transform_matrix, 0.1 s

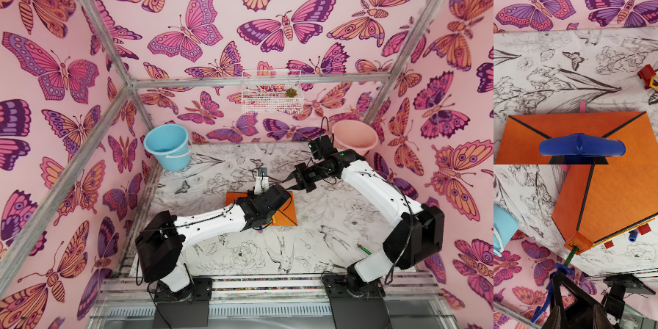R 302 -81 228, 10 68 -72, -81 -37 -46, 24. L 310 15 197, 86 -4 -50, -5 -100 -1, 15. Camera -118 65 872, 63 0 -78, -2 -100 -2
right matrix: 0.580 -0.808 0.102 0.302 -0.631 -0.366 0.684 -0.081 -0.516 -0.461 -0.722 0.228; gripper: 0.024
left matrix: 0.502 -0.049 0.863 0.310 -0.029 -0.999 -0.040 0.015 0.864 -0.005 -0.503 0.197; gripper: 0.015

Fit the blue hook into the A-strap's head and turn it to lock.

left matrix: 0.508 -0.063 0.859 0.311 -0.032 -0.998 -0.055 0.014 0.861 0.000 -0.509 0.192; gripper: 0.000
